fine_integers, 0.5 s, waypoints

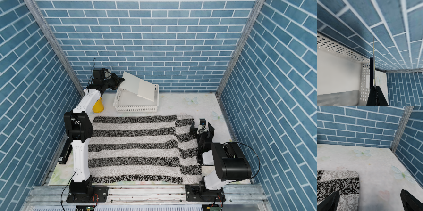R 363 -331 108, 97 -15 -17, -13 -98 14, 92. L 648 185 237, 75 -56 -35, 3 -50 86, 2. Camera -125 -60 871, 65 0 -76, 0 -100 0
36276,-33136,10818,22671,-84,18886,9240,64800,18505,23718,19649,5310,8602,225

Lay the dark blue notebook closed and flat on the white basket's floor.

36279,-33133,10830,22670,-86,18893,9240,64813,18569,16085,19682,5207,8775,0
